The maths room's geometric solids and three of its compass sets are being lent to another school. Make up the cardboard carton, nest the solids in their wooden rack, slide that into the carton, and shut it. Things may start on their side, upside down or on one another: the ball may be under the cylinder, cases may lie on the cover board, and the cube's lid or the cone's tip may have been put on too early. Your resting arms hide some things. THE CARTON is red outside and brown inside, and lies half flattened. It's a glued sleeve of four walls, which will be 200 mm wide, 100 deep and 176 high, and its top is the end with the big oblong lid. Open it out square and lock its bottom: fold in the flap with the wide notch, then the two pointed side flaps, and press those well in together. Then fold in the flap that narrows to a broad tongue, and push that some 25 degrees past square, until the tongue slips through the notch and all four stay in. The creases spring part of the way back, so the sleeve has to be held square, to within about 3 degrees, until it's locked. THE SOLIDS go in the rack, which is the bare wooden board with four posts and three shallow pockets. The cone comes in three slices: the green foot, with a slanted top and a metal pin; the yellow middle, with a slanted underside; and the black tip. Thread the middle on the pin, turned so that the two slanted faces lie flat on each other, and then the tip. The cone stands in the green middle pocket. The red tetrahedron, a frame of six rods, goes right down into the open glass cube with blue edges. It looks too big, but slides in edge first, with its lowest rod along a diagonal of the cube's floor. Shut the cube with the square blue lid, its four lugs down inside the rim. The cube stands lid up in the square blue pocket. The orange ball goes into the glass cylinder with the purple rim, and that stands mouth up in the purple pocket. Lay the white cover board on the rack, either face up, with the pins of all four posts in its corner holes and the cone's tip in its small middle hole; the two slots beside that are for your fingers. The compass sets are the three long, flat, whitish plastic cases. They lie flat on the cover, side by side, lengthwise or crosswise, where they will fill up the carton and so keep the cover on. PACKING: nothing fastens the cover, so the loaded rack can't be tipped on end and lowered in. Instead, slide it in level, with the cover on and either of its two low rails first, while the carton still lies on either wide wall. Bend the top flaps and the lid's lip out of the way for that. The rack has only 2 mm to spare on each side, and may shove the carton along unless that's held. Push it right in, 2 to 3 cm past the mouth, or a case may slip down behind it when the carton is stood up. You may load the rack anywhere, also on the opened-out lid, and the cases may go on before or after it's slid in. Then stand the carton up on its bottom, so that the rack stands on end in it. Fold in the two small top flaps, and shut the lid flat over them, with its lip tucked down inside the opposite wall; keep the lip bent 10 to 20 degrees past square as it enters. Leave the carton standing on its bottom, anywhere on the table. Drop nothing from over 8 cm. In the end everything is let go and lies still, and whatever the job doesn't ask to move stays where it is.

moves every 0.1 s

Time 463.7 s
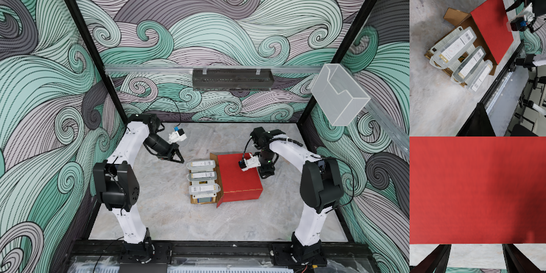C550 R569700363505600500491500600069 L477669356568572485562433460000

L490482485475465470500
L493501490480471474500
L496521495485476478500
L500548502493485485500
L502566509499491490500
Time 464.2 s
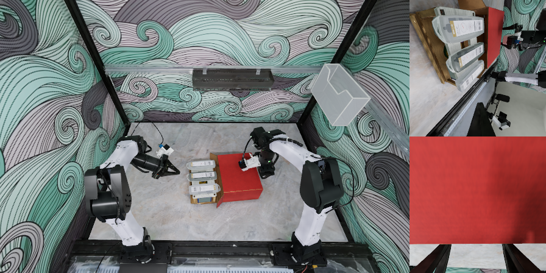C550 R569700363505600500491500600069 L473677349585551492551414500000

L501574515505495494500
L500580518506497495500
L500574518507497496500
L500565517508497497500
L507547518509497497500
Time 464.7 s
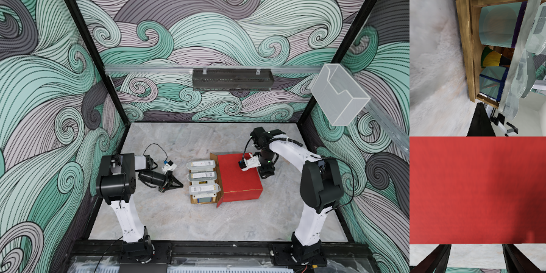C550 R569700363505600500491500600069 L474711349587549493549413503000

L514534517508498497500
L513518515506498497500
L510507512504498497500
L504500509502497496500
L502498506501498496500
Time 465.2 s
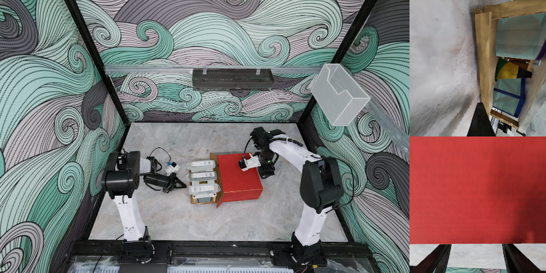C550 R569700363505600500491500600069 L477718352587550497550413498000

L502498503500498496500
L502498502499498496500
L502498501499499497500
hold
hold
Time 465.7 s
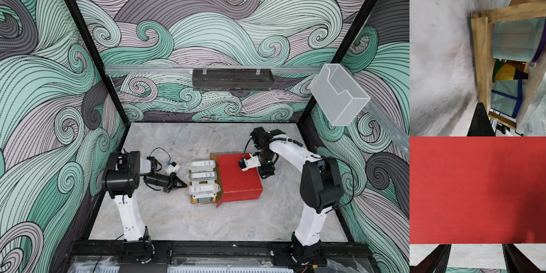C550 R569700363505600500491500600069 L478718353588547498547412498000

hold
hold
hold
R498500501 L502502500499500501500
R496500501 L504504501499501502500
R495500501 L506505501500501503500
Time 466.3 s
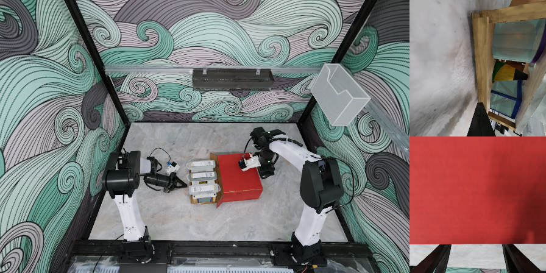C550 R568700363505600500491500600069 L478718352589546498547411500000

R494500501500499500500 L507506502501502505500
R496500502 L508505503501502504500
R497500502 L508505503501502504500
R498500503 L508505504502502504500
R498500503 L508505504502502504500
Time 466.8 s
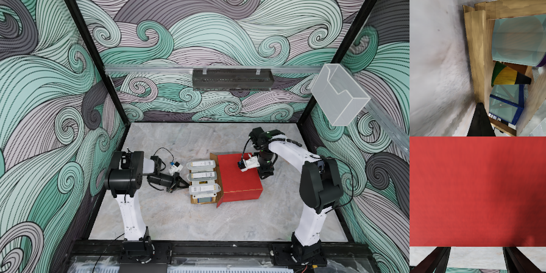C550 R567700363505600501490500600069 L481718353588547496547412500000

R498500503 L509504505502502504500
R498500503 L512504505503502503500
R499501501 L513503505503502503500
R500502500 L513503505503502503500
R500503499 L513503504503502503500
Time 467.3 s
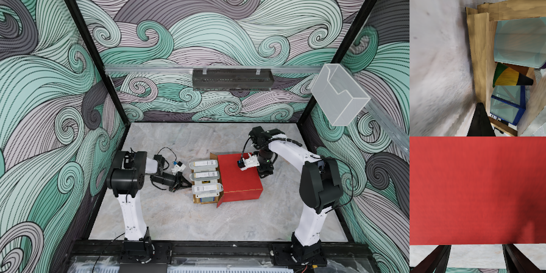C550 R567699364505600502490499600069 L485719353588548495548412500000

R500503499 L513503504503502503500
R500503499 L513502504503502503500
R500502498 L513502504503502503500
L514503504503502503500
L514503504504502503500
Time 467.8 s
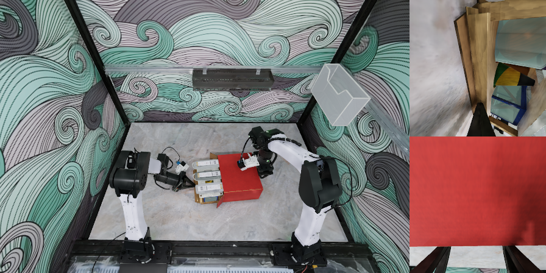C550 R567700364505600501491499600069 L489719354587549493549413500000

L514503505504502503500
L513503505504502503500
L510503504504502503500
L507502504504501503500
L505502504504501503500
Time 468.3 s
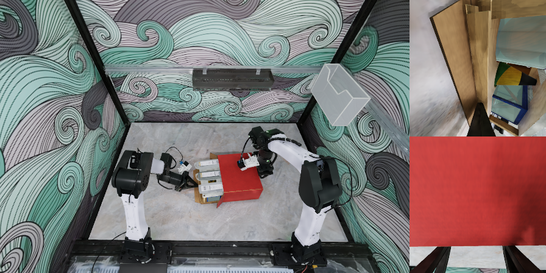C550 R567700364505600501491499600069 L492719354587549492549413500000

L504502504504501502500
L504502504504501502500
L504502504505501502500
L503502504504501502500
L502501503503501502500
